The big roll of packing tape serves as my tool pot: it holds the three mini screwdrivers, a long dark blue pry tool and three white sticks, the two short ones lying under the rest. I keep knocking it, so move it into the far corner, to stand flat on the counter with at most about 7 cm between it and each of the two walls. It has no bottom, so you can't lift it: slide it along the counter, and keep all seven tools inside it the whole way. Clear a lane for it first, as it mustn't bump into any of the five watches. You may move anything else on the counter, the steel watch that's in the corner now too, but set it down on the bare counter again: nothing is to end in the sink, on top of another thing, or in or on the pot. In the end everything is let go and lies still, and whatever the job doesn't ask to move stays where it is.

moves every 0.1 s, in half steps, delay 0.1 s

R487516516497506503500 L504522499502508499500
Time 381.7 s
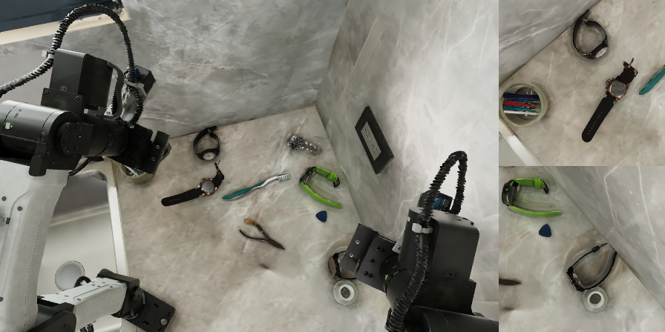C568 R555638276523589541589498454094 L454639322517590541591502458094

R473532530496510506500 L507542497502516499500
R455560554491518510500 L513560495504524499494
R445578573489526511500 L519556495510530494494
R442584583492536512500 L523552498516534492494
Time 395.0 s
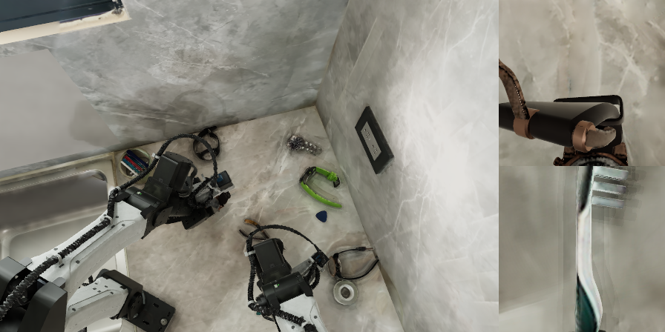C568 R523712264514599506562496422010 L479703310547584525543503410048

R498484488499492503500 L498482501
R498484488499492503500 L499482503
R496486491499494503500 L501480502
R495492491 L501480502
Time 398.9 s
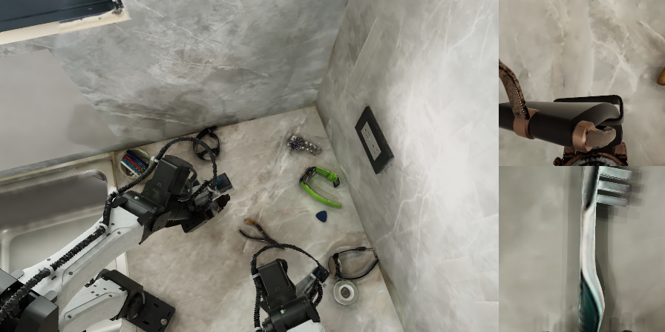C568 R524716255512599507569497428037 L479701309547584527545504411048

R501506497
R500482500 L510500477500502500500
R499458498 L518500452500504500500
R512422498 L527504414498506501500
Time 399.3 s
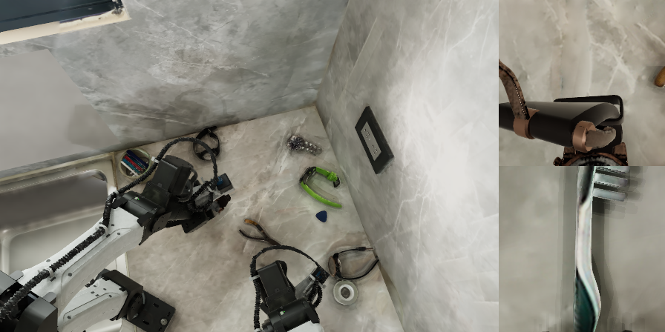C568 R524716255512599507570497428037 L481699308548583527543504410048

R525388497501496497500 L524520385495506504500
R556382489500492496500 L518534369490502508500
R586394473496490491500 L514536370489498511500
R603408460493488488500 L509538379490492513500
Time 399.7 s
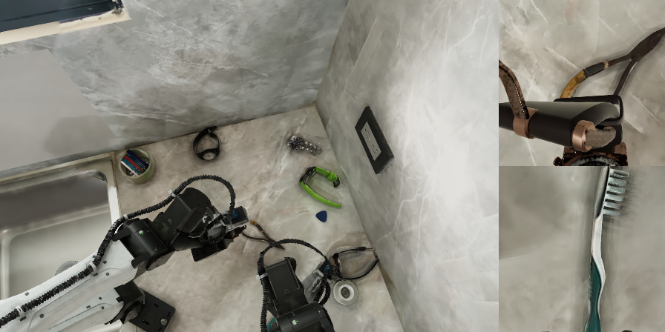C568 R527701258510599514571503430037 L490697290555580523531506405048

R600414459492482486500 L507542390492488514500
R579426467494480490500 L494566429494482513500
R560438472493480492500 L485586467498478511500
R533462479492484495500 L481588505502474510500
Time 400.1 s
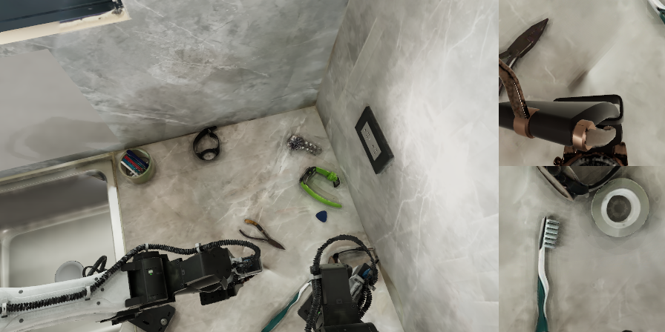C568 R542689255514598516573500432037 L494701269554583515523502403048

R513476484493488498500 L489574515504480505500
R502482489496492500500 L500540517506486498500
R502482493 L504524516507490495500
R502482495 L501516513506492498500
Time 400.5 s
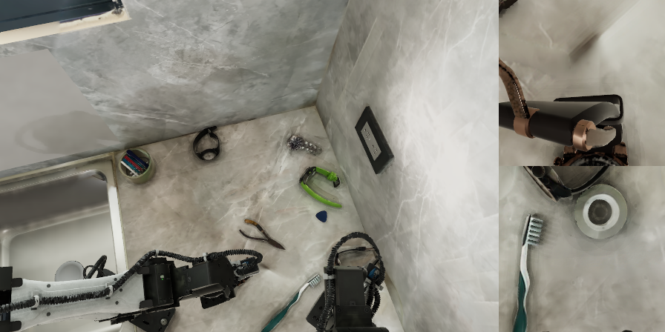C568 R544687253515598513578496437037 L493710269550585517529502404048

R503482497 L494520511504492500500
R502486499 L487524510504492505524
R501490497 L484524508504492505524
R499496498 L482526509505494507514
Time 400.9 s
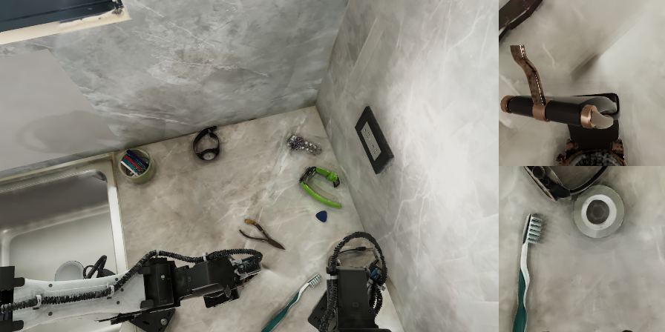C568 R544685253515598513578496437037 L495709270553583518530502405064

L479528506504494509500
L479526506502496510500
L486516503502496506500
L493508503
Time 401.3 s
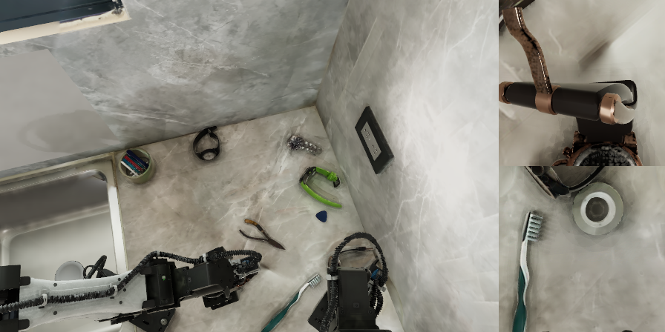C568 R544685252515598513578496437037 L493712270551584520532504405071

L496504501
hold
hold
hold
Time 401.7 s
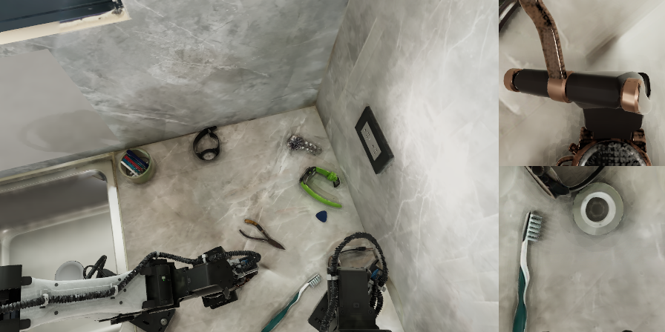C568 R544685252515598513578496437037 L492712271550584522533505406071

hold
L495474498
L492446495
L486406497
L484378498
L477376518500500504500
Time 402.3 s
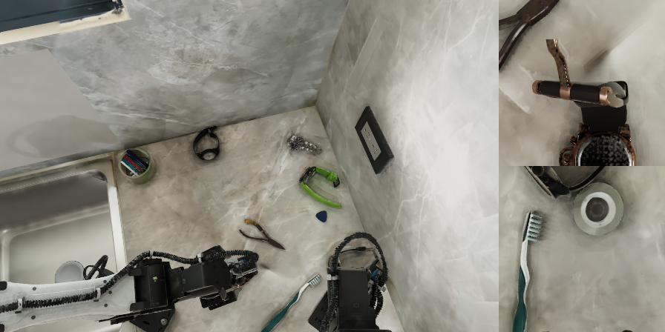C568 R544685252515598513578496437037 L493703270553582522533504406071

L466388533499500509500
L477428569498504511500
L498456589497512508500
L522480601495520504500
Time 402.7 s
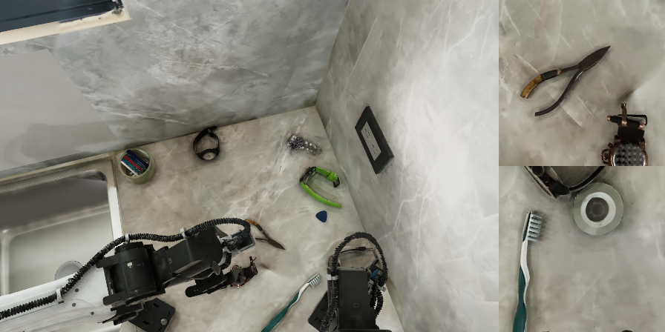C568 R544685252515598513578496437037 L492685281553580529541506409071

L543486599496526500500
L562472605502530489500
L572454614507528480500
L578452622510526477500
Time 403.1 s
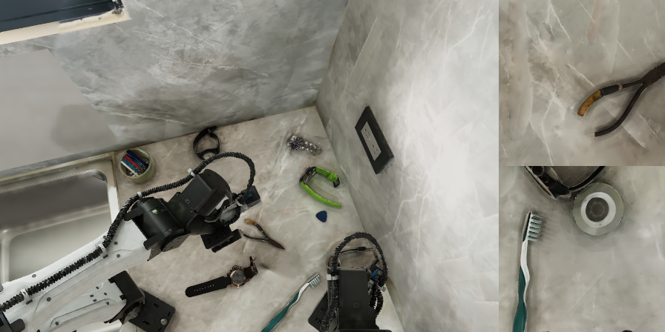C568 R544685252515598513578496437037 L494688300546585524540504409071

L576460625508524477500
L576474623507522478500
L578482622507520480500
L581494619507520480500
